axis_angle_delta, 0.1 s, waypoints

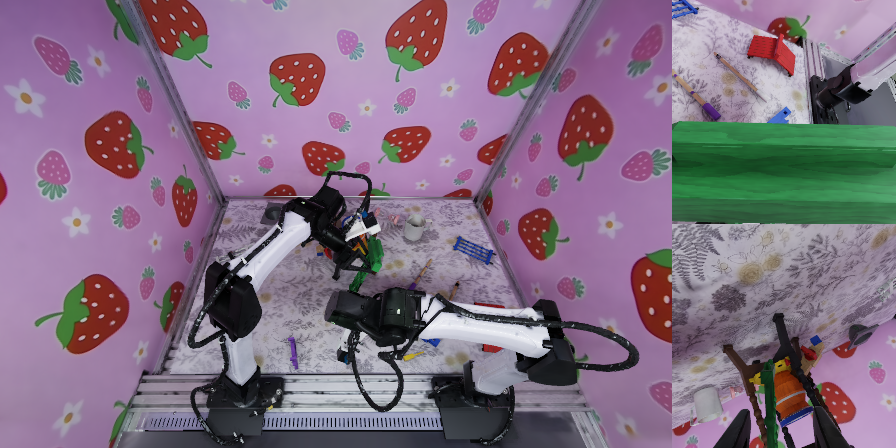R 162 17 222, 57 22 -79, 19 90 39, 38. L 263 -24 260, -29 -79 -54, -90 3 43, 62. Camera -124 55 882, 64 0 -77, 0 -100 -1

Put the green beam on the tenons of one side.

right position: 0.5 -0.7 -0.9; rotation: -0.93 -0.38 0.04 3.4; gripper: 3.7
left position: 0.0 0.0 0.0; rotation: 0.35 -0.66 0.66 0.5; gripper: 2.1
